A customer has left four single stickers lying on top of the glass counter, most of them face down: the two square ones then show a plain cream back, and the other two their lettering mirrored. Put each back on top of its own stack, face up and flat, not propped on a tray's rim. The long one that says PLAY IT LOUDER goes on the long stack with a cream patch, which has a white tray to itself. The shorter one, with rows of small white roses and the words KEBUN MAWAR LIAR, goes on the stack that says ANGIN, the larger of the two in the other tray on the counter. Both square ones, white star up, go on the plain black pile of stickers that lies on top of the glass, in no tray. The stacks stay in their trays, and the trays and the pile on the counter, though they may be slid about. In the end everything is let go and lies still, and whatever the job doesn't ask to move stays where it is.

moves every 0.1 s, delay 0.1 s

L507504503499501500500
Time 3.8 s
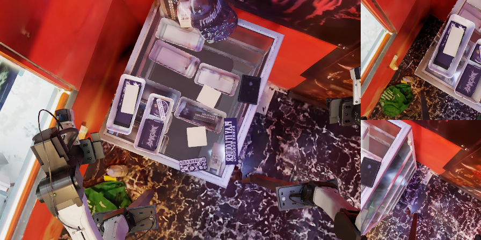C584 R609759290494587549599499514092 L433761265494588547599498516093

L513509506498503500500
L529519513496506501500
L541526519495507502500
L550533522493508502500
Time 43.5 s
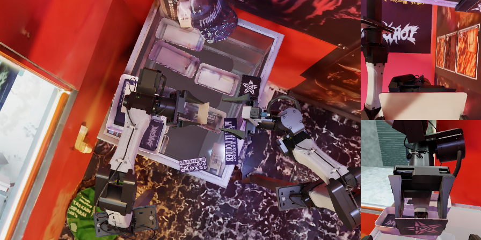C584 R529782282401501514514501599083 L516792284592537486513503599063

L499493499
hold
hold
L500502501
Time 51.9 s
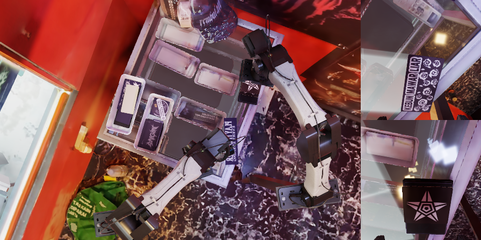C584 R559818315498600500598502482063 L513822246502600492528492404060

R502503500 L494499496507513502500
L495498496505508501500
L496497496504505500500
L497497496503504500500
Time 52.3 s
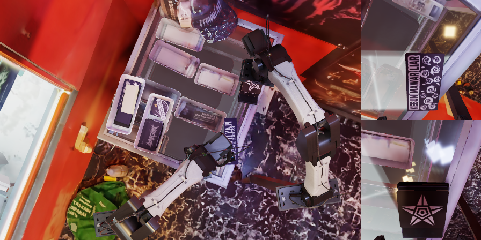C584 R560819316500600500598500482063 L512822246498600495517496402060

L497497496503504500500
L498497496503503500500
L499497496503502500500
L499498498
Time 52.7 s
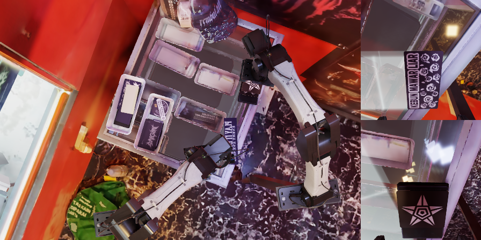C584 R560819316500600500598500482063 L512822245498600497515498401060

hold
hold
hold
hold
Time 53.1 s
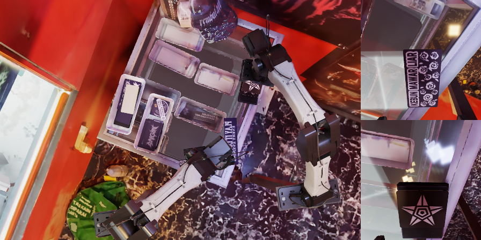C584 R560819316500600500598500482063 L511822245498600499514499401060

hold
R500509500
R500517500
R500523498
R501525496
R501522496
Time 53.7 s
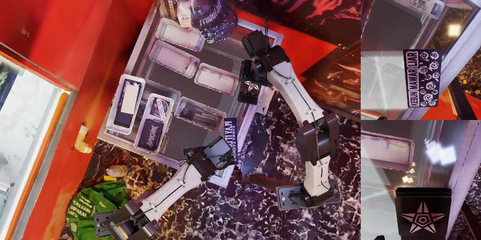C584 R560823316500600500598500482063 L511822245498600499514499401060

R501519497
R500515498
R500514498
R501511498
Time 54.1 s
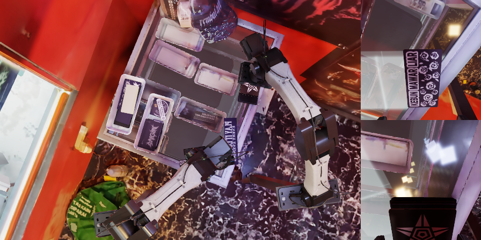C584 R560828316500600499598500482063 L511822245498600499514499401060

R501509497
R500507497
R500505498
R500504498
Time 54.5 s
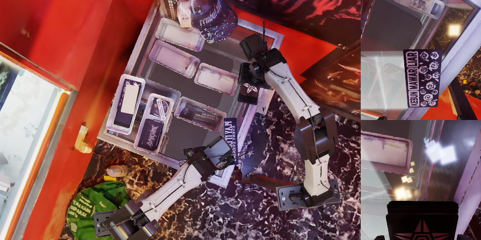C584 R560830315500600499598500482063 L511822245498600499514499401060

R500504498
R500504498
R500504498
R501503498
R501502498
R500501498
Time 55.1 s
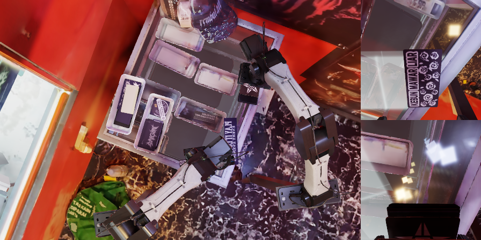C584 R560831316500600499598500482063 L511822245498600499514499401060

R500501498
R500500499
R500500499500501500514 L500507500
R500499501500501500512 L499513499
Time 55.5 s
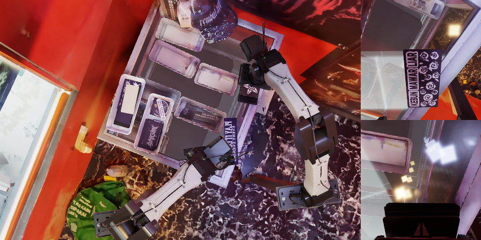C584 R561831315500600498598499482065 L512822245498600499514499401060

R499498501501501500506 L497522498
R499498502 L497527497
R499498502 L497528497
R500498502 L496528497497500503500
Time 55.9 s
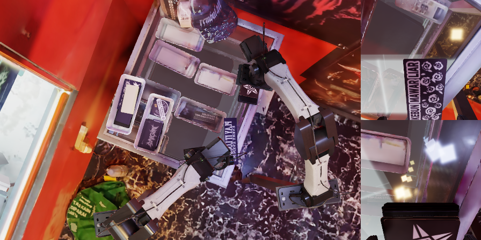C584 R561831315500600498598499481074 L512827245501600501514501401060

R499492503 L496526497496500503500
R499486504 L496524497496500504500
R498472505 L496520497497500503500
R497460506 L496518497497500503500
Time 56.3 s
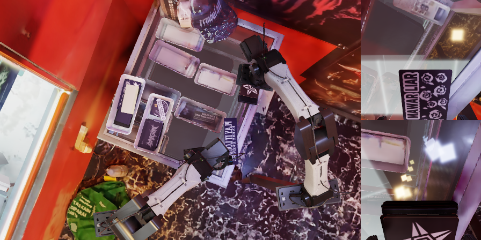C584 R561830314501600497598499481074 L512832245501600501514501401060

R497456507503500502500 L494516496497500503500
R497456507504500502500 L494515496497500503500
R497463506504499502500 L495513496497500503500
R497469505505499502500 L496511497497500503500
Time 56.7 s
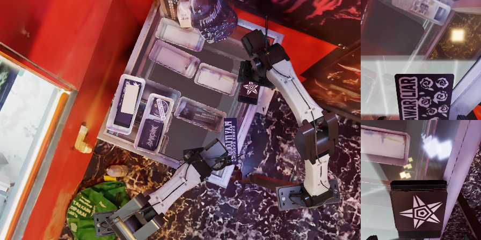C584 R561820314502600495598498481074 L511834245501600501514501401060

R498477504504499502500 L497510498497500503495
R499482504504500502500 L497510498497500503495
R498483505504500502500 L497510498497500503495
R498484504504499502500 L498507498497500502495
